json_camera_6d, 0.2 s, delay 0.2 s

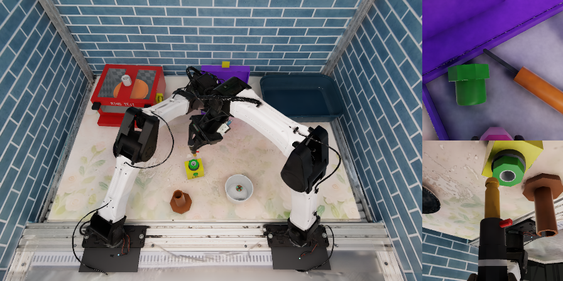R -57 16 732, -52 63 57, 56 76 -33, 20. L -7 -169 1021, 33 -12 94, 86 44 -25, 26. Camera 833, 1 -51 -86
{"right": {"position": [-0.057, 0.016, 0.732], "rotation": [0.644, -0.150, 0.750, 0.560, 0.761, -0.329], "gripper": 0.020}, "left": {"position": [-0.007, -0.169, 1.021], "rotation": [0.385, -0.889, -0.247, 0.860, 0.443, -0.253], "gripper": 0.026}}

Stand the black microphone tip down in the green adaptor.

{"right": {"position": [-0.063, 0.030, 0.741], "rotation": [0.648, -0.003, 0.761, 0.518, 0.734, -0.438], "gripper": 0.000}, "left": {"position": [-0.007, -0.169, 1.022], "rotation": [0.385, -0.889, -0.247, 0.860, 0.443, -0.253], "gripper": 0.000}}
